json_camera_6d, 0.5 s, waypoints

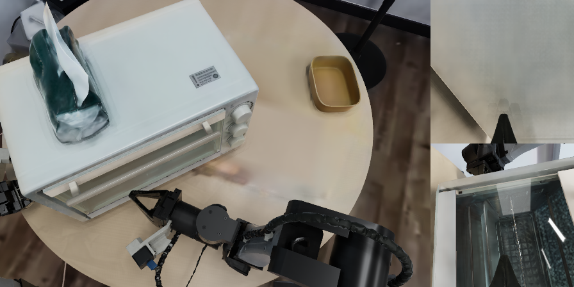R -160 105 608, -92 -38 14, 9 -53 -84, 0. L -365 88 663, 87 -36 35, 32 -14 -94, 0. Camera 730, 2 -40 -92
{"right": {"position": [-0.160, 0.105, 0.608], "rotation": [-0.390, 0.759, -0.522, 0.095, -0.531, -0.842], "gripper": 0.000}, "left": {"position": [-0.365, 0.088, 0.663], "rotation": [-0.382, -0.924, 0.007, 0.320, -0.140, -0.937], "gripper": 0.000}}

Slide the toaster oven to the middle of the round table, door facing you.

{"right": {"position": [-0.160, 0.105, 0.608], "rotation": [-0.390, 0.758, -0.523, 0.094, -0.532, -0.841], "gripper": 0.000}, "left": {"position": [-0.365, 0.082, 0.665], "rotation": [-0.378, -0.926, -0.016, 0.332, -0.119, -0.936], "gripper": 0.000}}
